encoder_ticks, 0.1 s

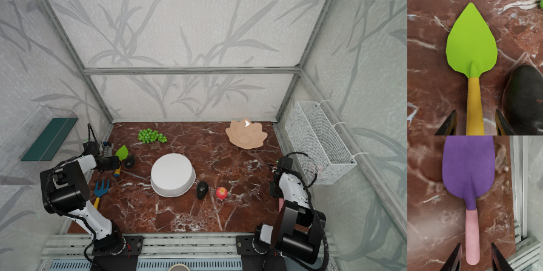R joints -22 74 42 -47 19 -11, 195 -435 61, 5 -35 -94, -22 -92 33, 34. L joints 23 102 58 -19 16 12, 384 419 42, 51 -7 -86, 10 -98 14, 44. Camera -126 -63 886, 64 0 -76, 0 -100 0
1798,2890,2522,1517,2258,1918,34,2309,3206,2703,1837,2225,2182,44

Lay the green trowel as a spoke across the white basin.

1798,2890,2522,1517,2258,1918,33,2300,3231,2689,1883,2211,2174,43
